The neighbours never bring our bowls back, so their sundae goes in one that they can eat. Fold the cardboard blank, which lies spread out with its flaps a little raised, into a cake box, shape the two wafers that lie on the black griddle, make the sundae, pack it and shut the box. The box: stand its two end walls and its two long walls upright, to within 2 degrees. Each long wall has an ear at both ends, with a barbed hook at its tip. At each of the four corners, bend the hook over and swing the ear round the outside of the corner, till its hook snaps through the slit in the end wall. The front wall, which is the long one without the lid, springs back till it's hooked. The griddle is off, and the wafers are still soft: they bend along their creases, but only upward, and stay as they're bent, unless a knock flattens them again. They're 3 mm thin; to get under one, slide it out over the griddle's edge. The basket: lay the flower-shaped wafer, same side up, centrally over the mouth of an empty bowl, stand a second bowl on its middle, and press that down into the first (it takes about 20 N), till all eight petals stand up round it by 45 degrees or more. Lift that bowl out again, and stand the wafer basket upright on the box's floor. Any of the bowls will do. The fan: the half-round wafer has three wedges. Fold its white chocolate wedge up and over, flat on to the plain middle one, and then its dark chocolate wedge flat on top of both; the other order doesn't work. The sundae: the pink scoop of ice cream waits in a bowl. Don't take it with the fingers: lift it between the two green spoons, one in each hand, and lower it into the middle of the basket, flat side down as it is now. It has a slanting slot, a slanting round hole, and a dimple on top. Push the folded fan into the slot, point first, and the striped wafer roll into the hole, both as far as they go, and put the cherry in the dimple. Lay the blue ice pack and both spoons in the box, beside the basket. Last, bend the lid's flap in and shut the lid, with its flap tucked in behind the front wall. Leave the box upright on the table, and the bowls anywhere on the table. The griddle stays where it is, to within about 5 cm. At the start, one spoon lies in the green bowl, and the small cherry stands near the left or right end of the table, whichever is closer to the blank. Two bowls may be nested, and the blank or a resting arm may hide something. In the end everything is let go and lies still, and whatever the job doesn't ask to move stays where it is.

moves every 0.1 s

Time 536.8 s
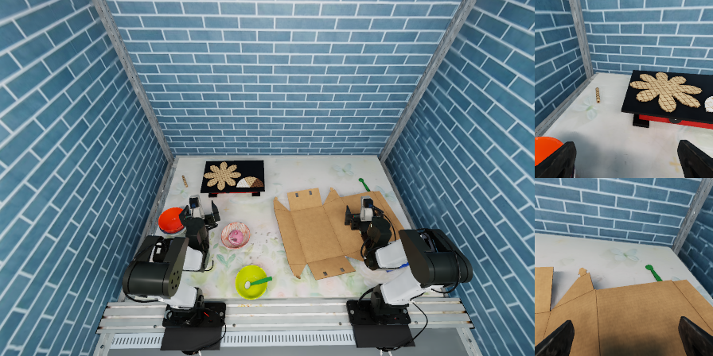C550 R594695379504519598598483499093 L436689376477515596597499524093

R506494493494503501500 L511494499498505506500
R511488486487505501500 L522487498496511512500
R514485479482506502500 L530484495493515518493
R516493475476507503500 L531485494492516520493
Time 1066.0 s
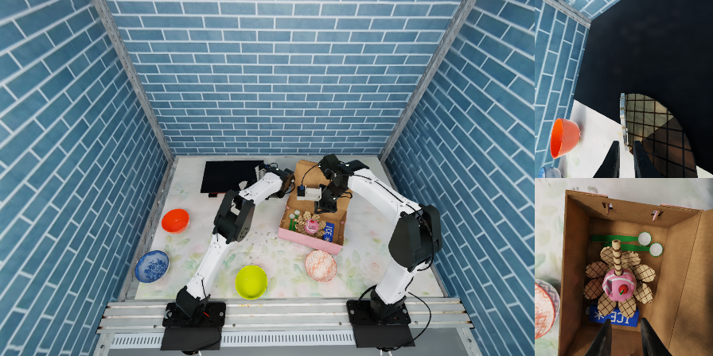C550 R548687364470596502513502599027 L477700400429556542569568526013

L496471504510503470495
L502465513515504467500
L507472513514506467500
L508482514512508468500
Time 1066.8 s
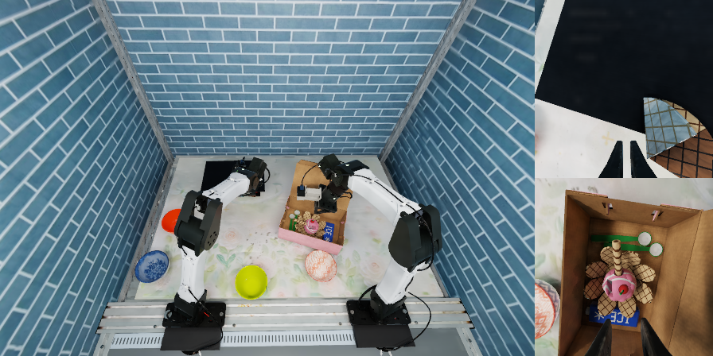C550 R548687364470596502513502599027 L469698401464580549593523529004

L513482523514509472493
L522489522512508479500
L529497518510507486500
L530498516509506491500
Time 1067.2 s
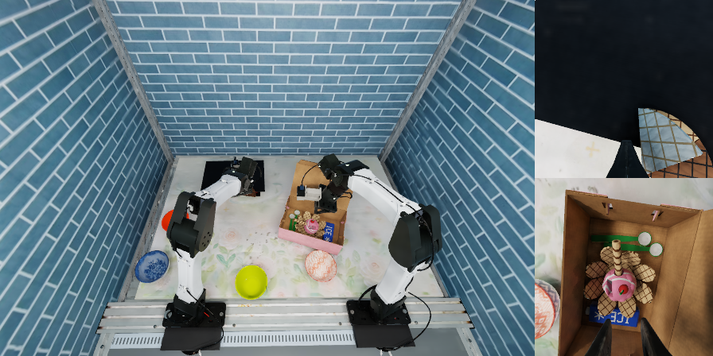C550 R548687364470596502513502599027 L469700404479582553596507528000

L525502515507504494500
L521507512505504496500
L517509510505503496500
L516506510505502496500
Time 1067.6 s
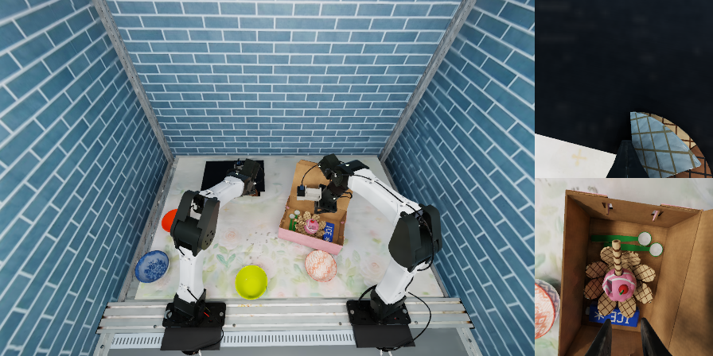C550 R548687364470596502513502599027 L473703406480581556596505527000

L515508508504502496500
L514509506503502496500
L513508504502503497500
L512486504503506501500
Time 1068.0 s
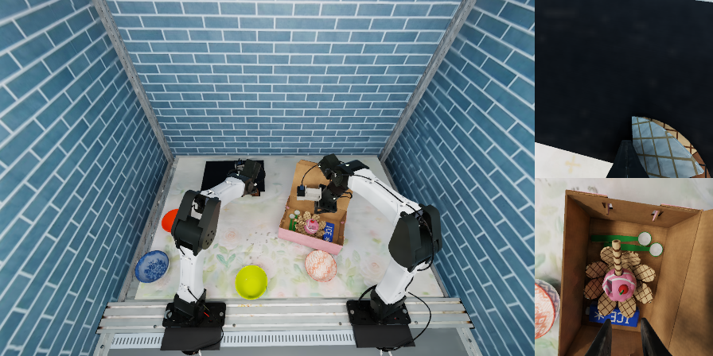C550 R548687364470596502513502599027 L473703408481579558596503527000

L512464505505510505500
L512458501506513510514
L511452498507515514506
L511453496511516516506
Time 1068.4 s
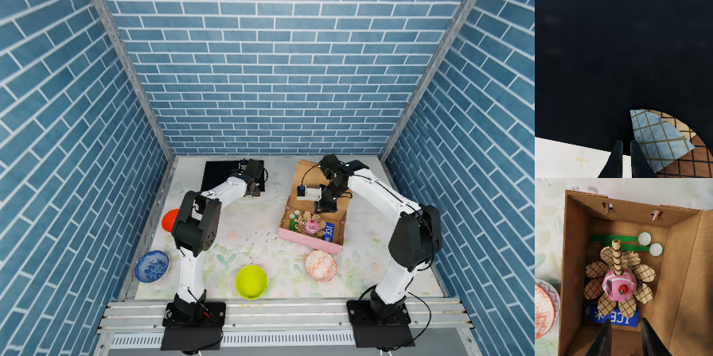C550 R548687364470596502513502599027 L475701406479579558597512519009

L511457494513517517500
L510465492514517518510
L511470493514517518508
L513470495515517518511
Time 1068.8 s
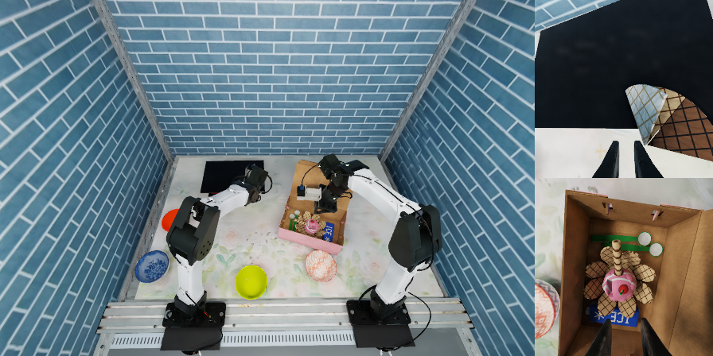C550 R548687364470596502513502599027 L476699399473572564594534502016

L514467496516517517507
L515464496517517517511
L515464496518517516507
L515464496518517516511
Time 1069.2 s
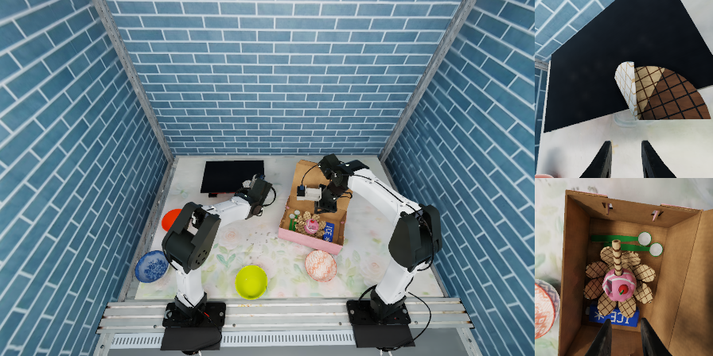C550 R548687364470596502513502599027 L478699393471563572584553488029

L515465496518517516507
L516464497518517515511
L517463496518516515507
L517464497518516515511
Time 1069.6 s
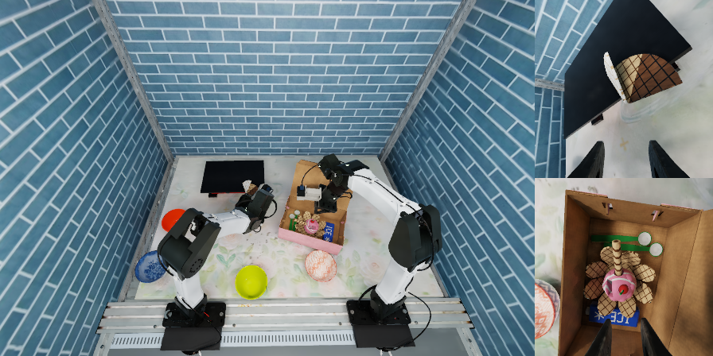C550 R548687364470596502513502599027 L480700387473553580568570478043

L517465498517517514508
L516475502516517515507
L517483505515517514500
L517481508514513509500
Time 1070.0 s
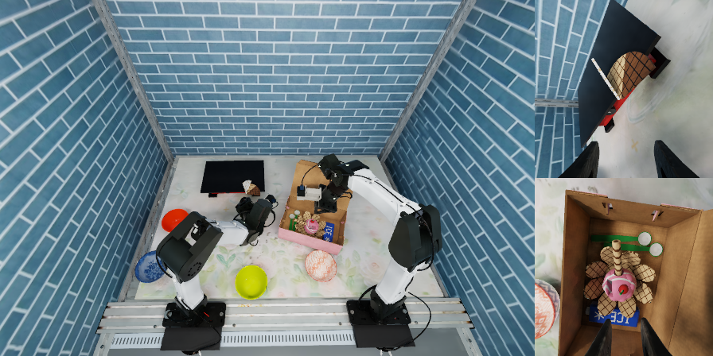C550 R548687364470596502513502599027 L481701385477543587550582472051

L515486513513512506500
L512488515512510505500
L510491515511510504500
L510491514510509502500
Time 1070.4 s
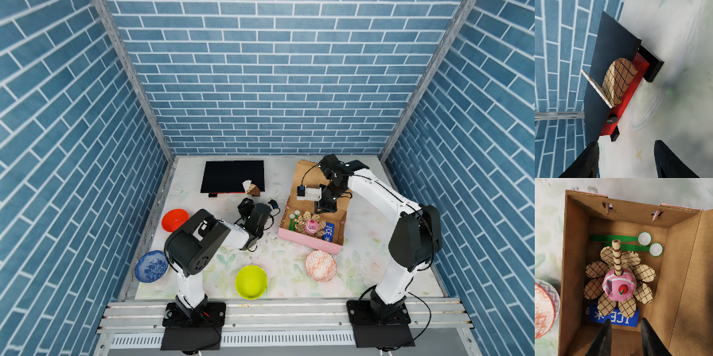C550 R548687364470596502513502599027 L482704386480538590538588471051

L511487515510509501500
L514485514511509500500
L517485513511509500500
L517486513511509500500
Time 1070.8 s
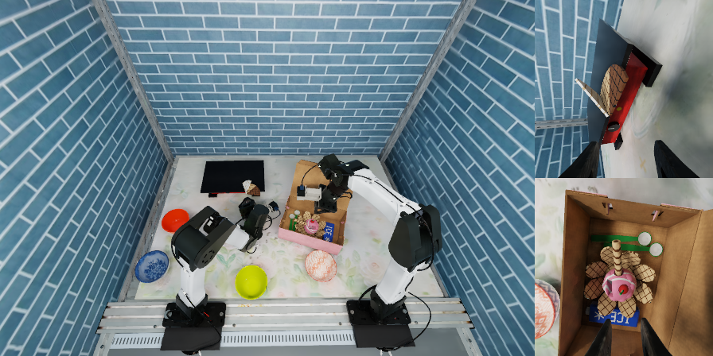C550 R548687364470596502513502599027 L483706388482534592531591472051

L516486512511509500500
L514483510510508498500
L512481508509506497500
L510480507508505495500
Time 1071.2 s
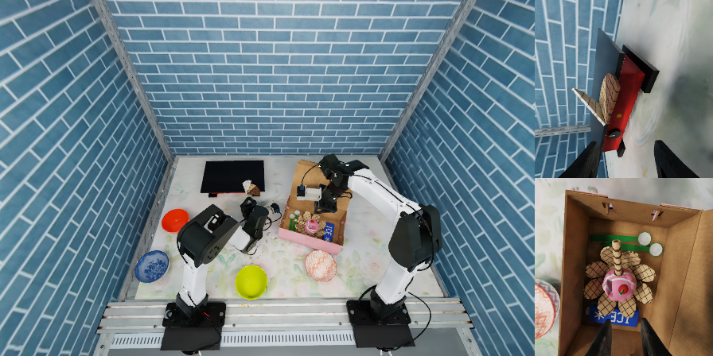C550 R548687364470596502513502599027 L484707389485531594527593473051

L510481507507504495500
L509482506507504495500
L509483506507503495500
L509483506507503495500
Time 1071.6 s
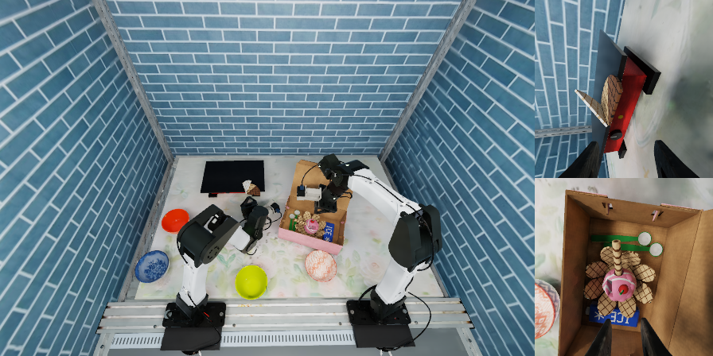C550 R548687364470596502513502599027 L484706390486531594527593474051

L508483506506503495500
L508484506506503495500
L508484506506503495500
L508484506506503495500
L508484506506503495500
L508484506506503495500
L508484505506503495500
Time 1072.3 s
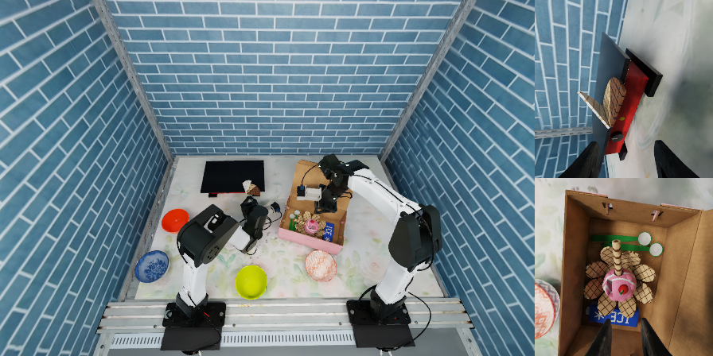C550 R548687364470596502513502599027 L485705390487529595528593475051

L507486504505502496500
L505489503504501497500
L503491503503501498500
L503492502503501498500
